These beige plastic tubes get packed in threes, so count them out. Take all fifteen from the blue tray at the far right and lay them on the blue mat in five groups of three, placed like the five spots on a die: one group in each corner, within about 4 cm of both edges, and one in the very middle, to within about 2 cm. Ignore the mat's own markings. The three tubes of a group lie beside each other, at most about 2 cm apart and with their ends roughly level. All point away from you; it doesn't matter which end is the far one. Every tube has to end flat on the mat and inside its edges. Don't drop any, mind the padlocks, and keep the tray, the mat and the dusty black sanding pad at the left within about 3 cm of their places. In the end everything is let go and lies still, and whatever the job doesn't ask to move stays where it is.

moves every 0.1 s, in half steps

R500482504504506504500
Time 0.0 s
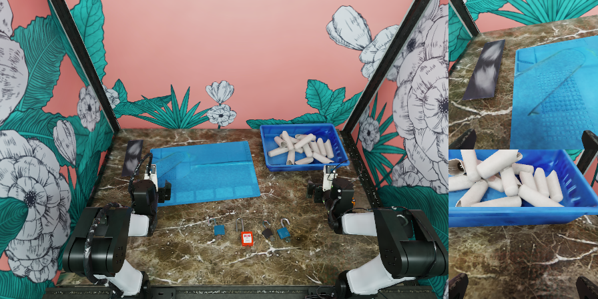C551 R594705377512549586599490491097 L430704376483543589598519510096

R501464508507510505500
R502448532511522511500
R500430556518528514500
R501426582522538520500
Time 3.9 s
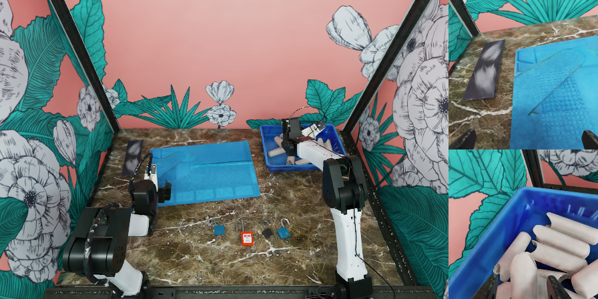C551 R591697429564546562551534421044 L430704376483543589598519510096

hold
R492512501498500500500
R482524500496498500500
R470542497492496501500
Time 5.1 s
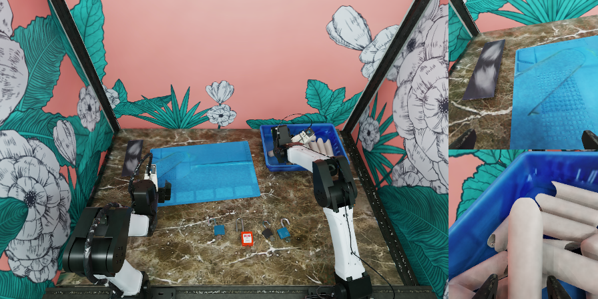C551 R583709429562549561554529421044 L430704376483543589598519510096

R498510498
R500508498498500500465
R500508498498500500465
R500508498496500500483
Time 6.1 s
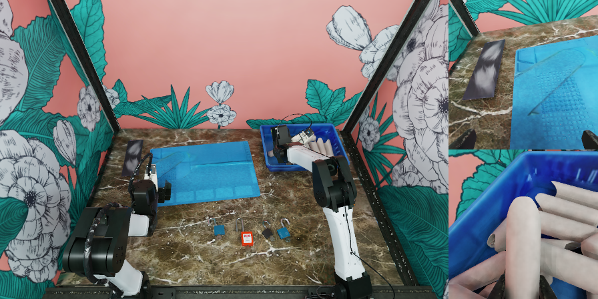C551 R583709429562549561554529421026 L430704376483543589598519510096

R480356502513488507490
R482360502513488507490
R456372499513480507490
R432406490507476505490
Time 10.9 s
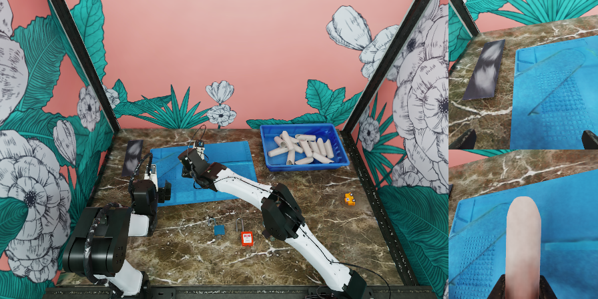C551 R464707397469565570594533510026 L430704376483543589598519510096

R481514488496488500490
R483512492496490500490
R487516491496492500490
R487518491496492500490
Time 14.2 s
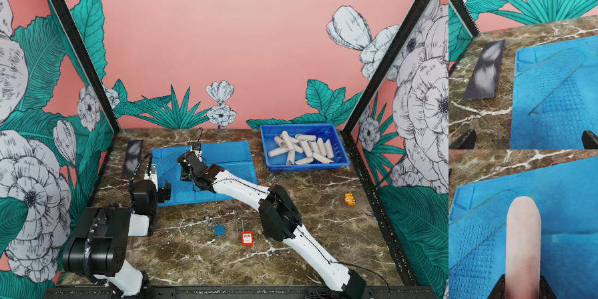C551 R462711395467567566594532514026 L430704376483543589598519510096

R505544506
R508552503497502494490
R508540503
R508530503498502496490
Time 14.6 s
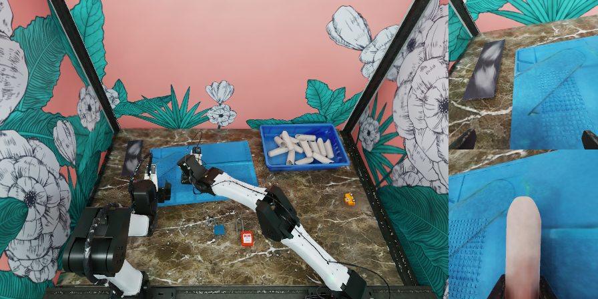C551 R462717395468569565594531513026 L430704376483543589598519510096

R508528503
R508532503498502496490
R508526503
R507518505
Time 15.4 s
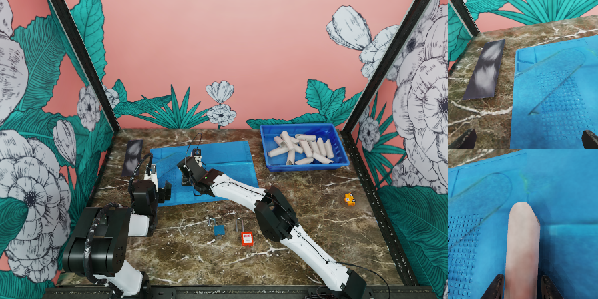C551 R462720394469570565594530513033 L430704376483543589598519510096

R509512505
R509510505
R508512503
R509480511502502502500
R510448517505504506500
R517408526509504509500
R522368534513504511500
R545356541513504507506
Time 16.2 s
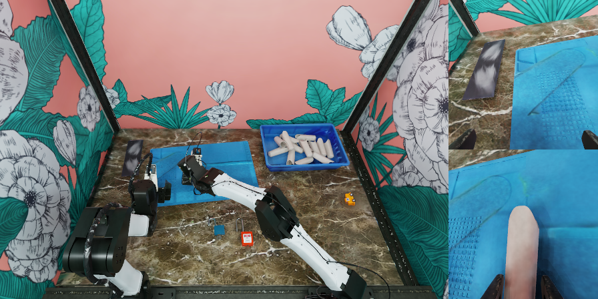C551 R463718396469569565595530514034 L430704376483543589598519510096

R541364538513504509506
R555372538511502505500
R566396531506502499500
R579426525503500494507
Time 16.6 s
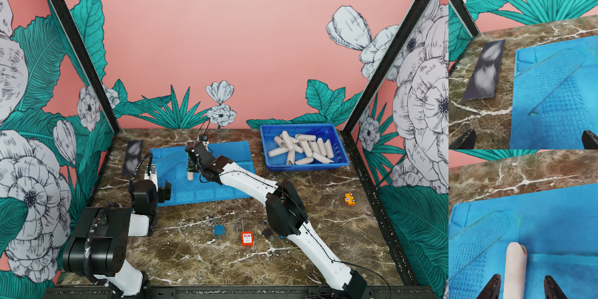C551 R470704402469566568594530513040 L430704376483543589598519510096

R594438526503500492507
R599440525505500491500
R567434521508498499500
R561428521510498501505
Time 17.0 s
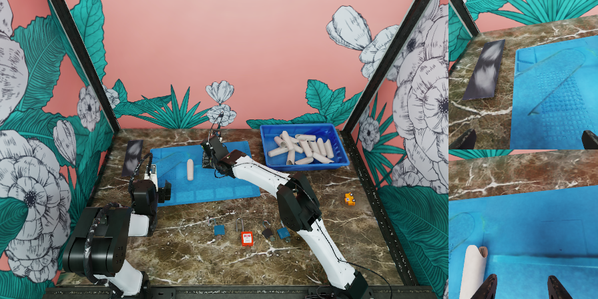C551 R485704405475570567597523512046 L430704376483543589598519510096

R565428523512498503505
R579436521510498499500
R558436517510498501500
R565434527512498503500
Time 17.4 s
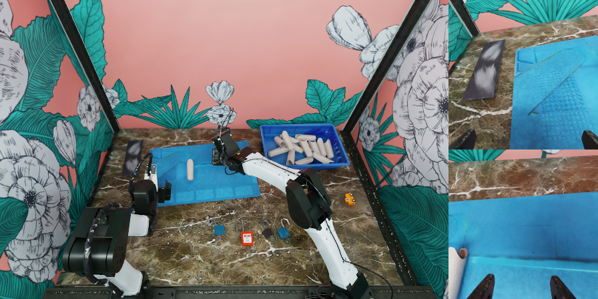C551 R495702408477571567597519513050 L430704376483543589598519510096

R571436524512498501500
R585442520510498499500
R562440517510498501500
R565438521512498501500
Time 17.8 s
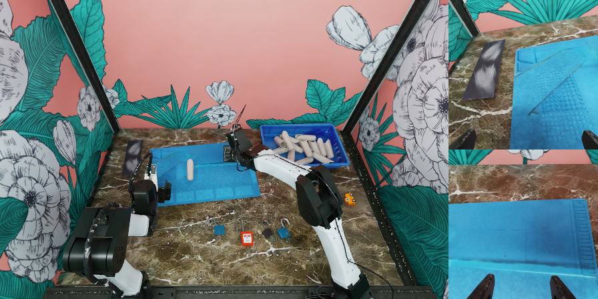C551 R507701411480571567598516513050 L430704376483543589598519510096

R569442520512498501500
R583448519512496499500
R562446513512498501500
R567444519512498501500
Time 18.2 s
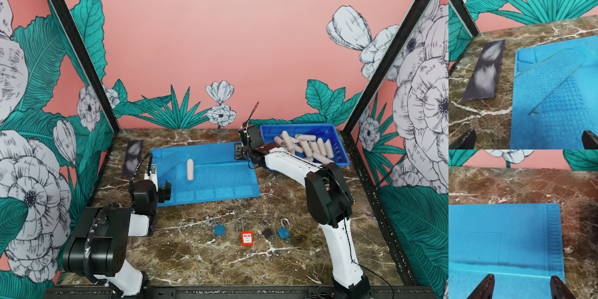C551 R518700413482571568598512513050 L430704376483543589598519510096

R569444518514498498500
R580446517512496497500
R562448513512496499500
R568448516512498499500
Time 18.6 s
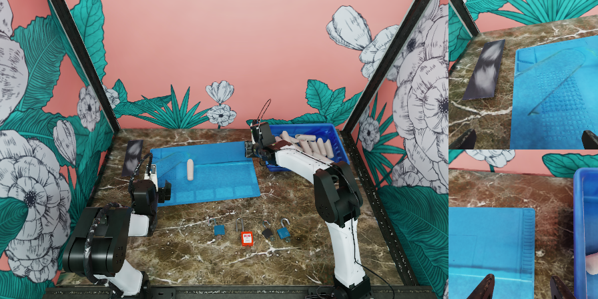C551 R529700416484571568599509514050 L430704376483543589598519510096

R572450516512498499500
R582452517512496497500
R560452511512496499500
R566450513512498499500
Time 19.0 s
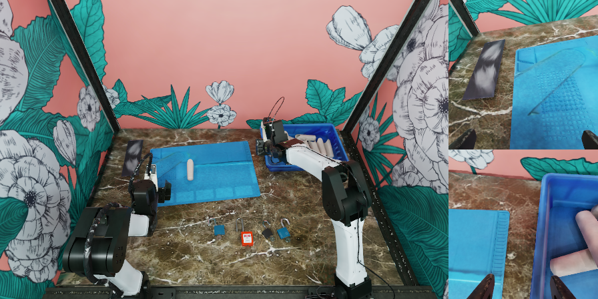C551 R540699419486571569599505514050 L430704376483543589598519510096

R570452512512496497500
R580452513511496495500
R560452511512496497500
R568454512512498497500
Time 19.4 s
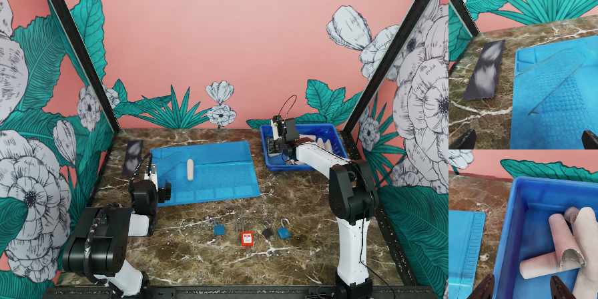C551 R551699422489571569599501514050 L430704376483543589598519510096

R570456512512496497500
R580456511511496495500
R559456507512496497500
R566454511514498496500
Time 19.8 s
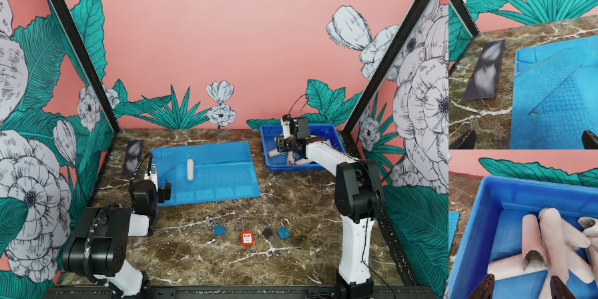C551 R563700424491571570599498515050 L430704376483543589598519510096

R568454510514496496500
R578456513514496496500
R559456509512496497500
R566462511512498497500
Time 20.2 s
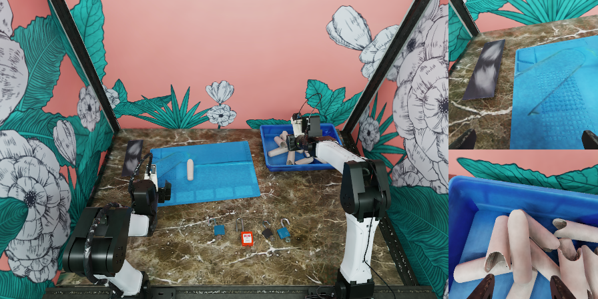C551 R574699426493570571599494515050 L430704376483543589598519510096

R564466511511496495500
R564468513511494495500
R548470513510496497500
R544480511508496499500
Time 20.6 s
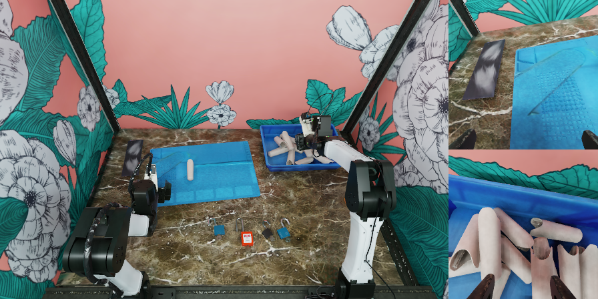C551 R583699427495569572598491515050 L430704376483543589598519510096

R531490510506496499500
R527496511506496499500
R521502512
R521504512502498500500
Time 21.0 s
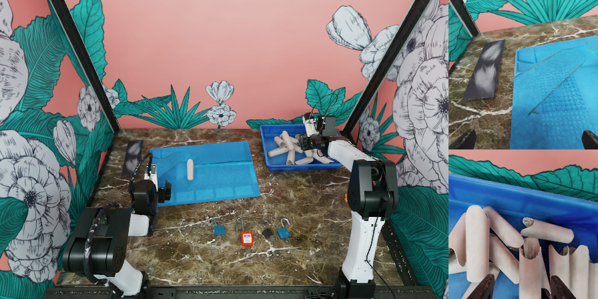C551 R587699428495569572598490517050 L430704376483543589598519510096

R517508510
R511508507
R508510503500500502500
R508512503498500504500
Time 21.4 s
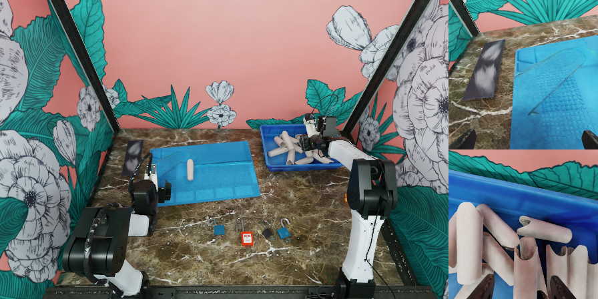C551 R588701428495570572598489517050 L430704376483543589598519510096

R508514503
R508510503
R508500503
R506496503
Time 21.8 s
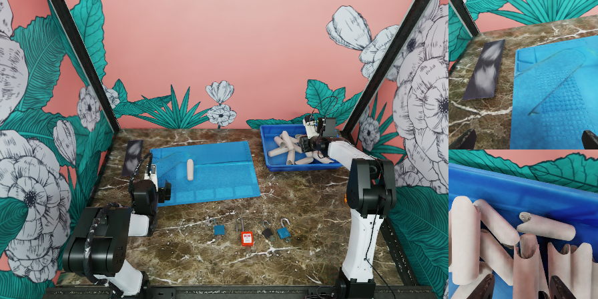C551 R588703428495571570598490517050 L430704376483543589598519510096

R506494503
R506494503
R506494503
R506494503
R506494503
R504494504
R502494504
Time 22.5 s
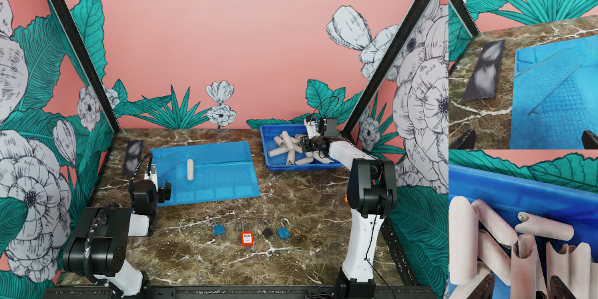C551 R589703428495571571598490517050 L430704376483543589598519510096

R500496502
R498496502
R498496502
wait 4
R502506496495502494500
R503518490488502487500
R506534483482504484500
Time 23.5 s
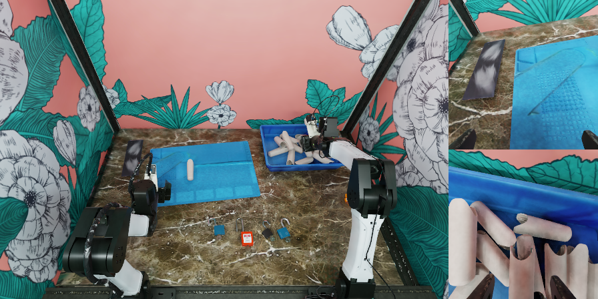C551 R590703429496571571598489517050 L430704376483543589598519510096

R512548479478506480500
R509556475476504483500
R505554475478504486500
R506546479483502490500
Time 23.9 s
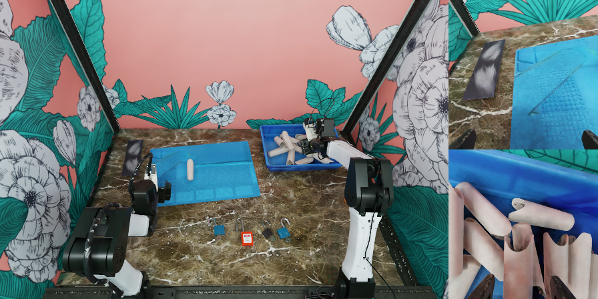C551 R591709427501576565598485516050 L430704376483543589598519510096

R504532483487502491500
R502528486489500493500
R503528488489500493500
R503528488489500495500
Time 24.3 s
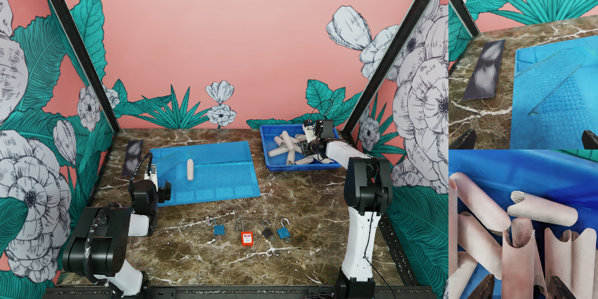C551 R591711426502577564598485516050 L430704376483543589598519510096

R503532488489502495500
R502532486489502495500
R504528485489502495500
R503522488491502495500
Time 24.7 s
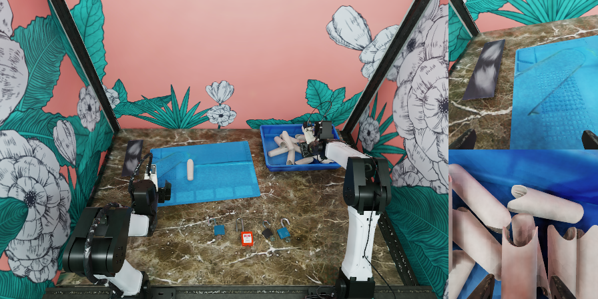C551 R591713426502578562598485516050 L430704376483543589598519510096

R503518488491500495500
R503518488491500495460
R503516488491500495460
R503516488491500495477
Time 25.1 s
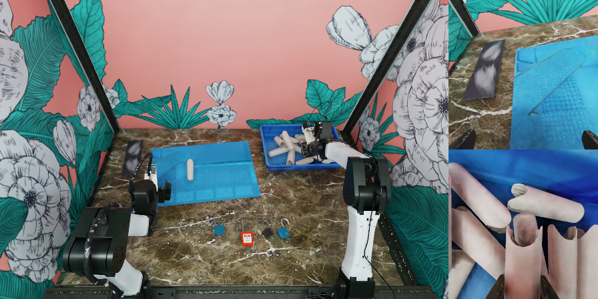C551 R591713426502578562597484516028 L430704376483543589598519510096

R503516488491502495482
R503516488491502495482
R503516488491502495482
R503516488491502495490
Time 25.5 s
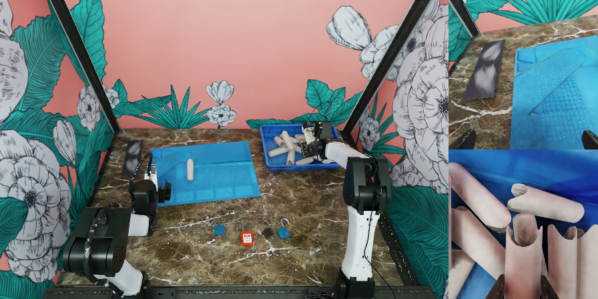C551 R592713426502578562597484516028 L430704376483543589598519510096

R503516488492500497490
R501516490494500497490
R501516490494500497490
R501516490494500497490
R501516490494500497490
R501516490494500497490
R501516490494500497490
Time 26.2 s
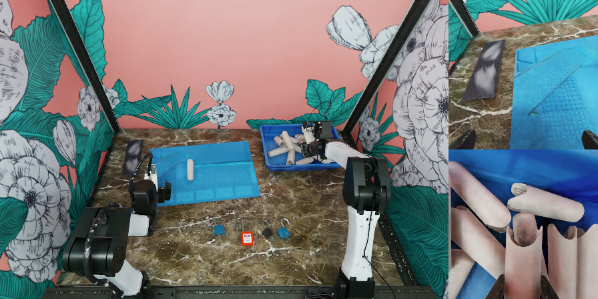C551 R592713426503578562597484516028 L430704376483543589598519510096

R501516490494500499490
R501514490494500499490
R501514490494500499490
R501514490494500499490
R501514490
R503514490
R501514490
R501514492
R501514490
R503514490
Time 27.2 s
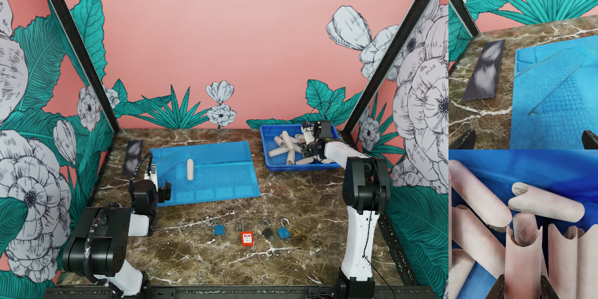C551 R591713426503579562597483516028 L430704376483543589598519510096

R501514490
R501514490
R501514490
R501514490
R503514490
R501514490
R501514492
R502478496502500500490
R502444500508500501490
R500396502512500503490
R496350504515500504490
R497352506517500504490
R461334511523502509490
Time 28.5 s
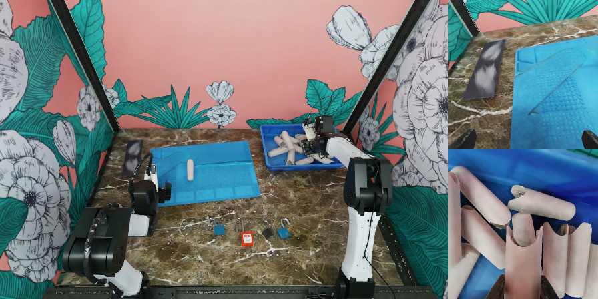C551 R591707425504580559597483517028 L430704376483543589598519510096

R460364507523502509490
R428366500522502514490
R415384496520502516490
R407390495522502516490
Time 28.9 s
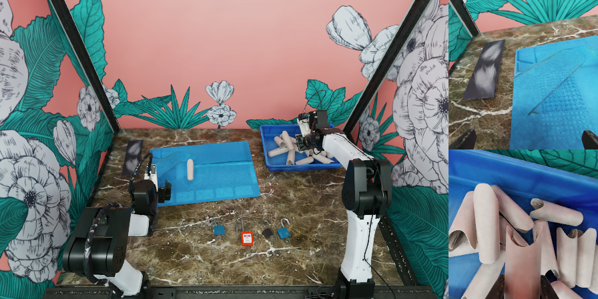C551 R581700423500580560597486518028 L430704376483543589598519510096

R407392495524504517490
R434400500524506515490
R437412497522506516490
R435424493520508516490
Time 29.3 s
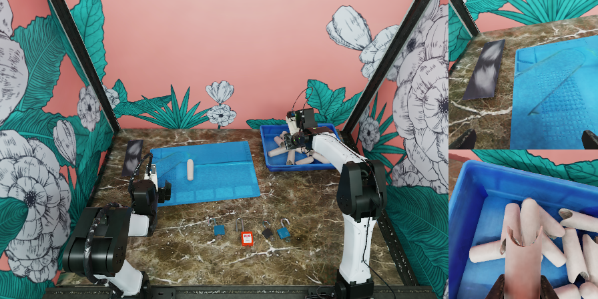C551 R568696421497579561598490518028 L430704376483543589598519510096

R422428489520508518490
R433428492520506516490
R429426494522504518490
R431422498524506519490
